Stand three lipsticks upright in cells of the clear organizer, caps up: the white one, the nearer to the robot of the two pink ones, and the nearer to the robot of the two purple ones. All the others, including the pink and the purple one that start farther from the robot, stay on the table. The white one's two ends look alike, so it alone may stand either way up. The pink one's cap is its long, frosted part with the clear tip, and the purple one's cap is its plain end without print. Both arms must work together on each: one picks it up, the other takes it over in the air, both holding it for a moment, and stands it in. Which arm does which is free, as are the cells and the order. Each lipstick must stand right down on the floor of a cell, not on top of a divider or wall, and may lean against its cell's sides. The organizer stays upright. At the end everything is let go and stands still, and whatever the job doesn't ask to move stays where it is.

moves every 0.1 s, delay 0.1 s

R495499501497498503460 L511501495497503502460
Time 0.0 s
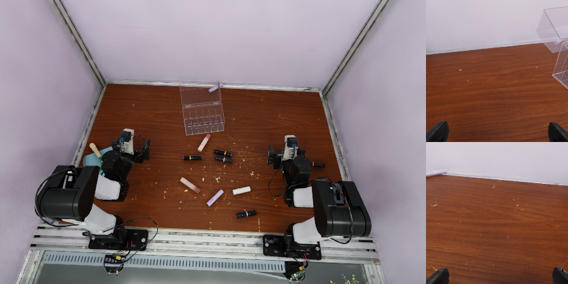C560 R568703368495526596600496507091 L423701370512518598599507486092

R490498501494496506460 L522502490495507504460
R485494502491493509466 L533501485492511506465
R480490505490491512485 L537502481490512508485
R479493504489491512492 L533507482489510508492
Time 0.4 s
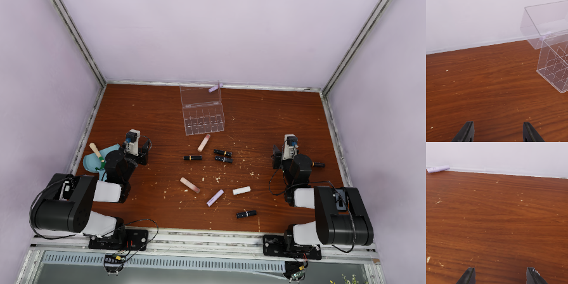C560 R566702368491531595600500509041 L431700367520522595597509477042

R478499501486491512500 L533512482487510509500
R476502499484490513500 L533514482486510510500
R477499500486491513500 L530509485488509510500
R477495501487490513500 L531504486489510510500
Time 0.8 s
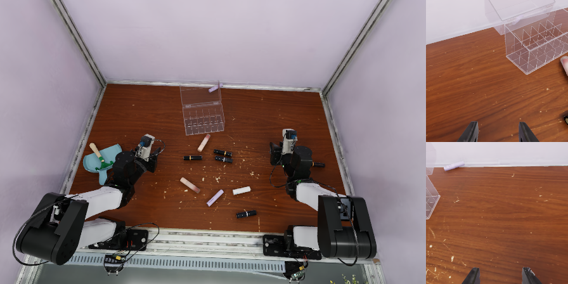C560 R561701369480540590598513516037 L443702360531534589592514462038

R476495500487490514500 L532504485489510510500
R477493500488490513500 L530504485489509509500
R476492500488490513500 L531503484490510509500
R475492499487490514500 L531502484490510510500
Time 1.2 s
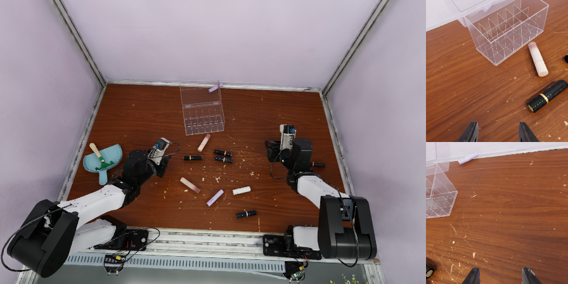C560 R556701370469547583594526521037 L455703354539546580584516449038

R476494499488491513500 L529500485491509509500
R476495499487490513500 L531499485491509509500
R475496498485490514500 L532502484490510509500
R477494499487490513500 L530504485490509509500
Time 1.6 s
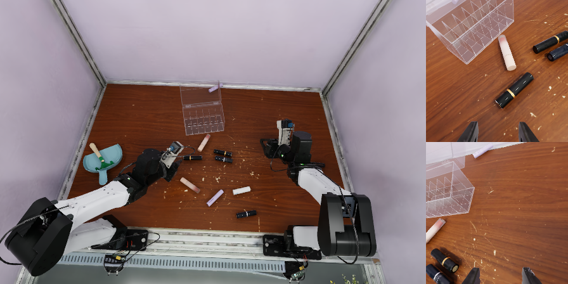C560 R550699370457551575589539524037 L466703349545556570575518437038

R476493499487490513500 L530504484489509509500
R475493498486489514500 L532503483489510509500
R476493498487490513500 L530501485490509508500
R478492498488491512500 L532502484490509508500
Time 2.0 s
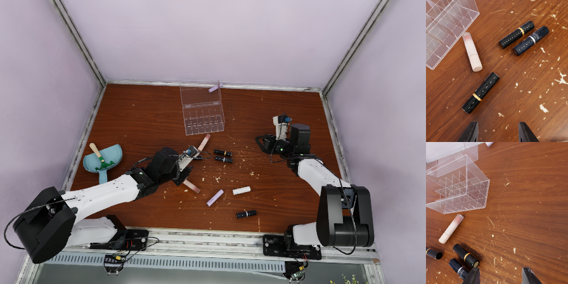C560 R544698371446554565582552525037 L477705343547567557564518426038

R479493497489491512500 L533503482489509508500
R481493497490492511500 L531502483490509508500
R483493498492493510500 L532502482489509508500
R485493498493493508500 L533502481489510508500
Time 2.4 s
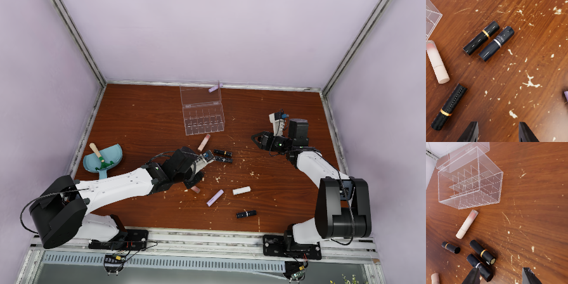C560 R540697371437554556575562524037 L489705338547575546553517417038

R487492499494494507500 L532502481489510507500
R489492499495495506500 L533504480488511508500
R490493499496496506500 L533505479488511508500
R491493499497496505500 L533505480488511508500
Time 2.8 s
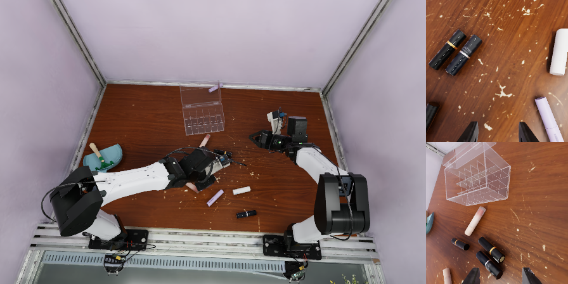C560 R538697371433553551571567523037 L500706333545583533543513410038

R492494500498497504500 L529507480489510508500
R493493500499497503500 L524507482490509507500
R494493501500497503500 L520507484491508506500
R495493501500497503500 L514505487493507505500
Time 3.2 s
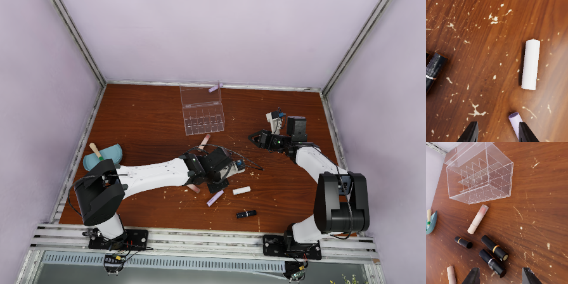C560 R537697371431553549569568522037 L510708328542588521533507406038

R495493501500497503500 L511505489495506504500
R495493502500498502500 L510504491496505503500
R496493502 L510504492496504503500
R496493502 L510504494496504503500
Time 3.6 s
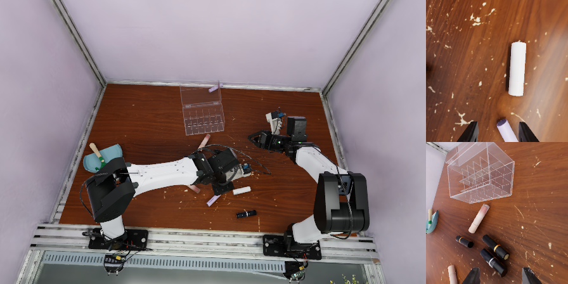C560 R536697370431553549569569523037 L514710326540590516529504404038

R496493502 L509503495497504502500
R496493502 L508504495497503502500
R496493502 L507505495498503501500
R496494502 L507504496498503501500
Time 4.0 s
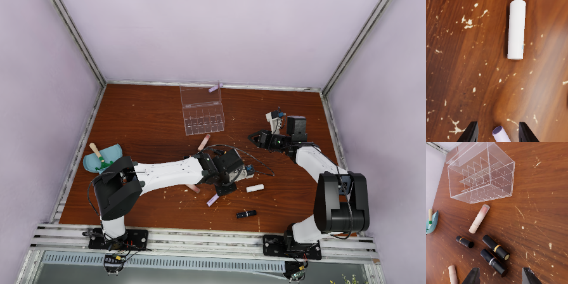C560 R536696371431553549569569523037 L516712325538591513527503404038

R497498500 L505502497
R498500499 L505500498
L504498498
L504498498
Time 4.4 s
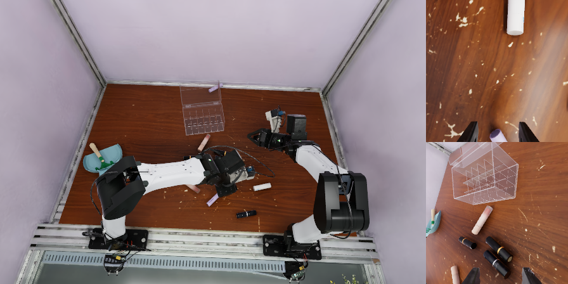C560 R536695371430552548568569524037 L516713325538592512526502403038

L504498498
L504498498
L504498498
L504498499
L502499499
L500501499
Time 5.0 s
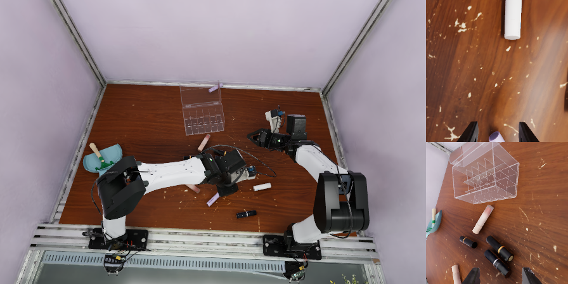C560 R535695371429552548568570524037 L518712325539592511525502403038

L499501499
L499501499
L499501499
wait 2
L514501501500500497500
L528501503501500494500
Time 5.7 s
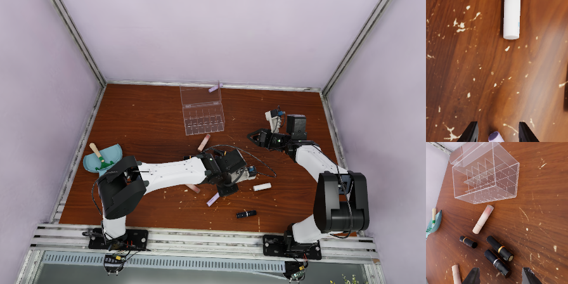C560 R535695371429552548567570524037 L518713325538592511524501403038

L539500504502500492500
L540498505503500490500
L535496506502499490500
L527495507502498491500
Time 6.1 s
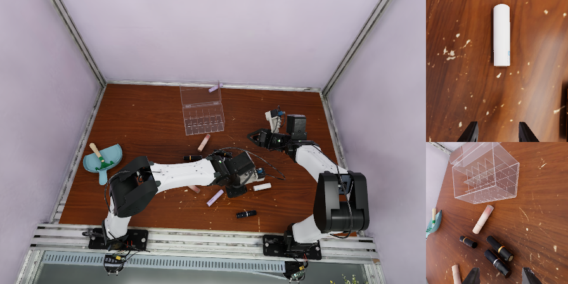C560 R535695371429552548567570524037 L528714324543590511521502402038

L524495507502498492500
L521495505501498493500
L519496504501498494500
L517496504501498494500
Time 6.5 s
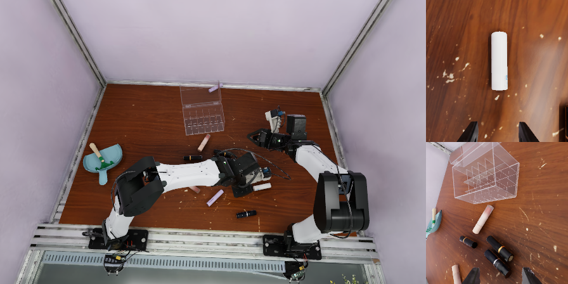C560 R535695371429552548567570524037 L534714325547587512521502402038

L515496504501498494500
L512496504501498495500
L513496505501498495500
L514496505500498495500
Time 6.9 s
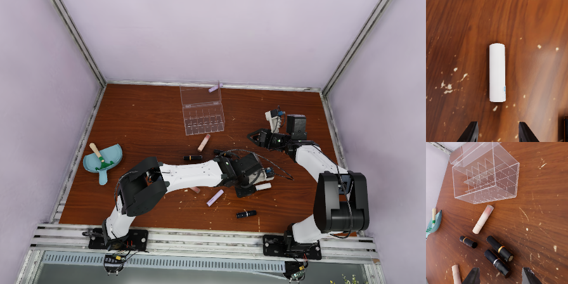C560 R535695371429552548567570524037 L537714325550586512521502402038

L513497504500498495500
L509497503500498496500
L506497502500498497500
L506497502500498497500
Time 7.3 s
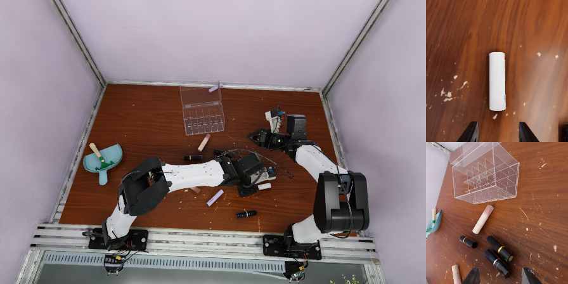C560 R535695371429552548567570524037 L539714326551585512521502402038

L506497503500498497500
L505497503500498497500
L505497503500497497500
L505497503500497497500
L505497503500498497500
L505497503500498497500
L505497503500498497500
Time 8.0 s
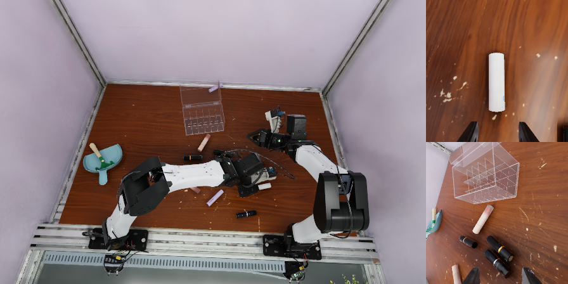C560 R535695371429552548567570524037 L539714326551585512521501402038

L505497503500498497500
L504497503501498497500
L504497503501498497500
L503498503
L502499502
L502499502
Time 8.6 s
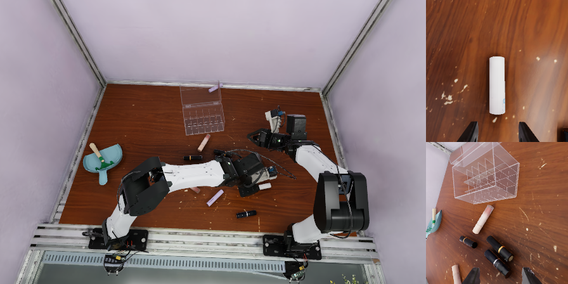C560 R535695371429552548567570524037 L540714326552584513522501402038

hold
hold
hold
hold
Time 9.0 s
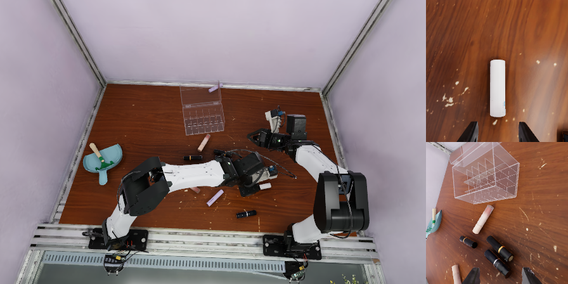C560 R535695371429552548567570524037 L540713326553583513522501403038

L501503501
L502506501
L503507501
L504509502
L505508502
L506506503
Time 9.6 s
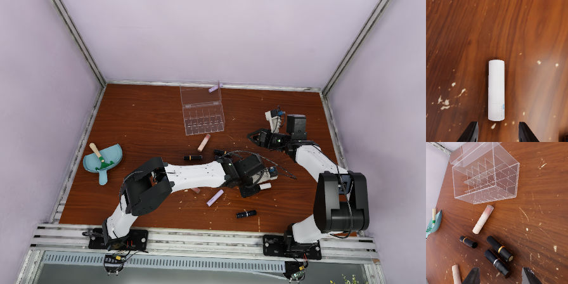C560 R535695371429552548567570524037 L541716326553584513522501403038

L507504504
L509502504
L508501504
L508502504
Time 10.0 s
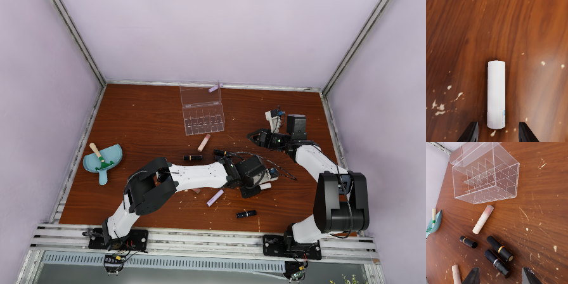C560 R535695371429552548567570524037 L542718326552584513522501403038

L508504503
L508503504
L507504503
L507504504
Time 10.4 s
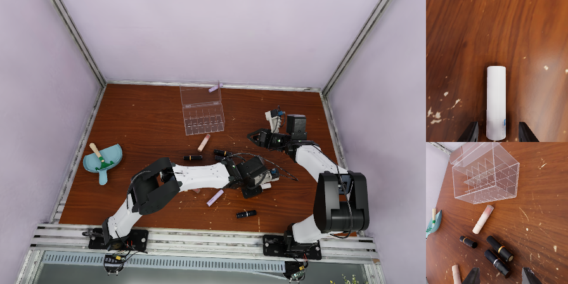C560 R535695371429552548567570524037 L544720327553584513522501403038

L507503504
L508503504
L508504503
L508503503
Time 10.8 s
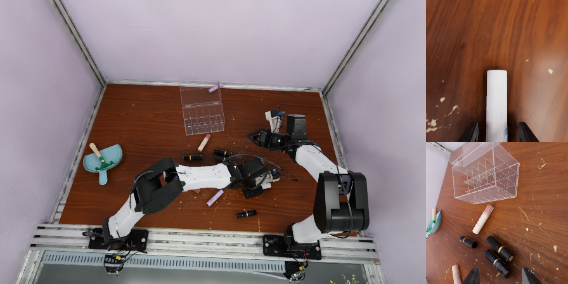C560 R535695371429552548567570524037 L545722327553584513522501403038

L507504503
L507504504
L507503504
L506502503
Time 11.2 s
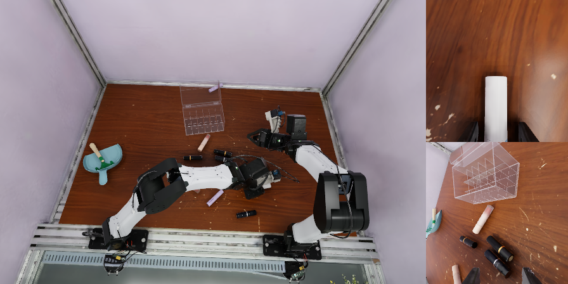C560 R535695371429552548567570524037 L546724327553584513522501403038

L503502502
L501502501
L501502501
L501502501
L501502501
L501502501
L501502502
L500502501
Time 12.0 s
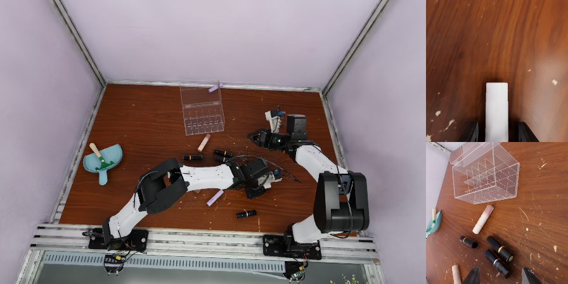C560 R535695371429552548567570524037 L548724328554583513523501403038

L500502501
L499502501
L499502500
L499502500
L499502500
L499502500
L499502500
L499502500
L499502500
L499502500
L499502500
L499502500
L499502500
L499502500
L499502500
L499502500
L499502500499499501495
L498502500499499501495
L498502500499500501492
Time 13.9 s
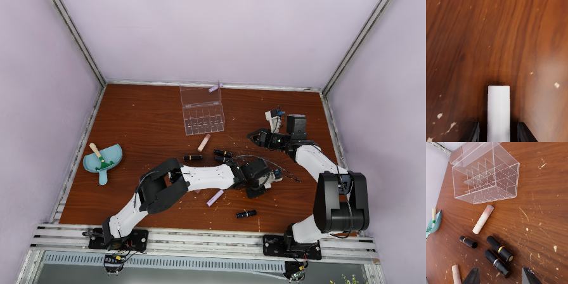C560 R535695371429552548567570524037 L548724328554583514523502403035

L498502499499500501492
L498502499499500501492
L498502498499500501492
L498502498499500501492
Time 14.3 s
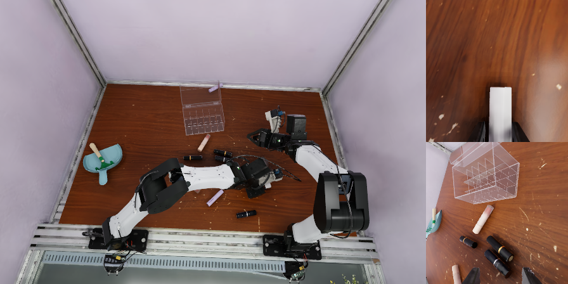C560 R535695371429552548567570524037 L548724329554583515524502403024

L497502498499500501492
L497502498499501501492
L498502497498501501492
L498502497498501501495
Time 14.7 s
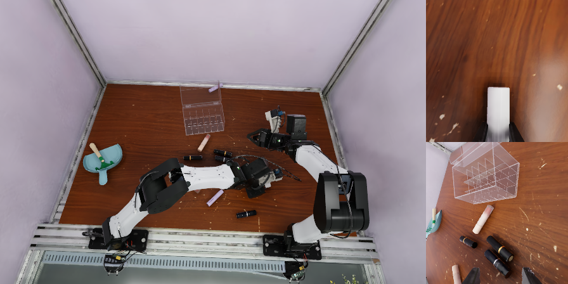C560 R535695371429552548567570524037 L548724329554583515524502403019

L497502497499501501506
L497502497
L497502497
L497502497
L497502497
L497502497
L497502497
L497502497
L497502497
L498502497
L498502498
L498502498
L498502497
L498502497
L498502498
L498502498
L498502498
L498502498
L498502498
L498502498
L498502498
L498502498
L498502498
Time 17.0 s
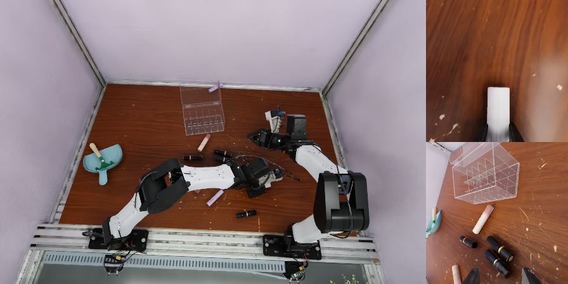C560 R535695371429552548567570524037 L548724329554583515524502403019

L497502498
L497501499
L497502499
R499497497500499504500 L494490499499500500500
R498495495500498508500 L491478500499500499500
R496493491500497511500 L478475503501500494500
R493493488500496513500 L467472508504500489500
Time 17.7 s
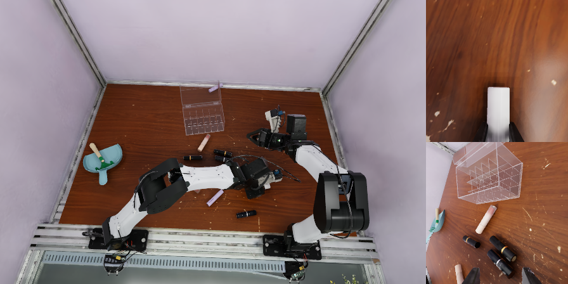C560 R534694371427550547565572525037 L547724327553584512522500402019

R494492486500496515500 L462469516507500483500
R496491490501497511500 L481468522508499484500
R493489486501498511500 L488465526510499480500
R490488482500498511500 L489462527512499477500
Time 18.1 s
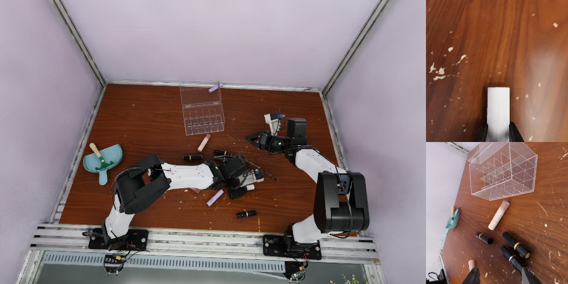C560 R532693368421542544556579525037 L531724327557582510522497402019

R487488476499497512500 L478459528513499475500
R484490477499498508500 L477455536514498474500
R481493479499498505500 L482451540514497473500
R480497480499499502500 L486446541515497473500
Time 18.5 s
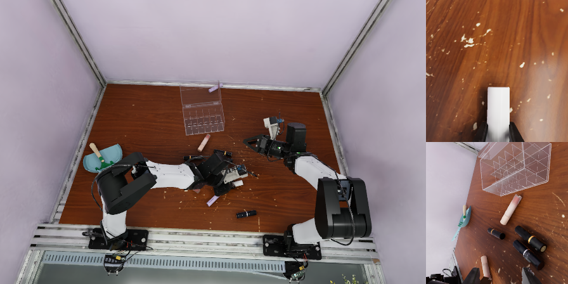C560 R529692362417536542548584523037 L519723331567573512523495403019

R489499487 L498448533515499477500
R493502492 L502445532515499477500
R495503495500503499500 L503447532515499478500
R494505495501503499500 L497450533513497480500
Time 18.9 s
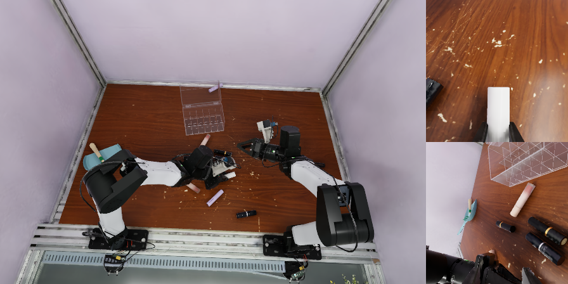C560 R523692358415536539546586523037 L513719337576563516525494403019

R495504495 L498453531513497482500
R498502497502503499500 L502453527513498484500
R500500499502503499500 L503455524513498485500
R500499499502502499500 L503457523512497486500
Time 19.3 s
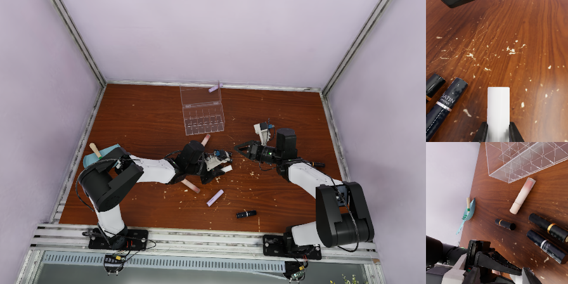C560 R521694357415537539547586521037 L510716342581556518526493404019

R500500499502502500500 L502458523512497487500
R500500498502502500500 L502459523512497488500
R501500499502502500500 L502459523512497488500
R501501498502502499500 L501459523511496488500
